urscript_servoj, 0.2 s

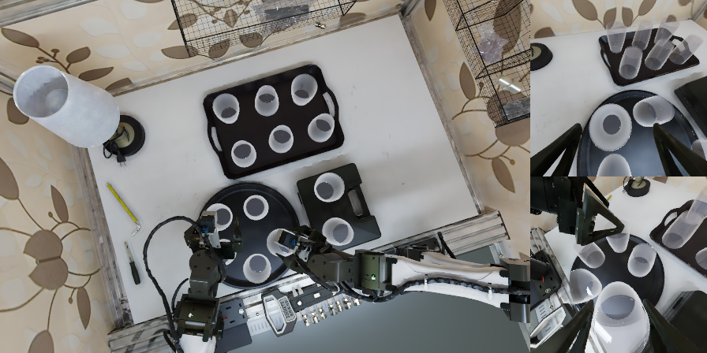R joints 70 77 47 -13 11 18, 163 37 154, 43 61 -66, 75 -65 -12, 64. L joints -25 49 27 -16 -2 -6, 265 191 147, 73 -29 -61, -33 -94 6, 95. Camera 254 64 974, 11 -3 -99, -29 -96 0
servoj([1.2211, 1.3516, 0.8206, -0.2226, 0.1968, 0.3207]) # right
rq_move(83) # right
servoj([-0.4299, 0.8536, 0.4777, -0.2810, -0.0287, -0.1078]) # left
rq_move(0) # left

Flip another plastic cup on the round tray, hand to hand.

servoj([1.2167, 1.3590, 0.8337, -0.2301, 0.2187, 0.3036]) # right
rq_move(192) # right
servoj([-0.4336, 0.8575, 0.4482, -0.2845, -0.0676, -0.0906]) # left
